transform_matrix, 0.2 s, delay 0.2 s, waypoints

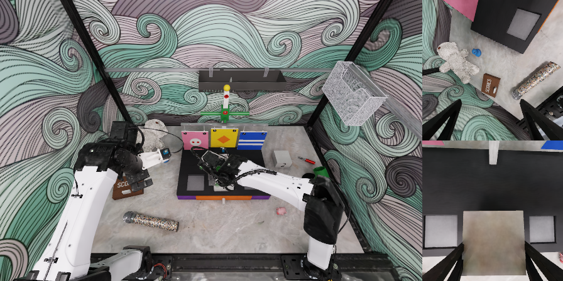R 307 5 121, 46 -4 -89, 0 -100 4, 86. L 266 297 258, 41 2 -91, -83 -39 -38, 96. Camera -55 59 792, 65 0 -76, 0 -100 0
right matrix: 0.886 -0.004 0.463 0.307 0.016 -0.999 -0.040 0.005 0.463 0.043 -0.885 0.121; gripper: 0.086
left matrix: 0.366 -0.835 0.412 0.266 -0.919 -0.395 0.017 0.297 0.148 -0.385 -0.911 0.258; gripper: 0.096

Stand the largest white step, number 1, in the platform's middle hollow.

right matrix: 0.866 -0.006 0.499 0.309 0.000 -1.000 -0.011 0.003 0.499 0.009 -0.866 0.110; gripper: 0.078
left matrix: 0.357 -0.837 0.414 0.266 -0.923 -0.384 0.019 0.297 0.143 -0.389 -0.910 0.258; gripper: 0.097
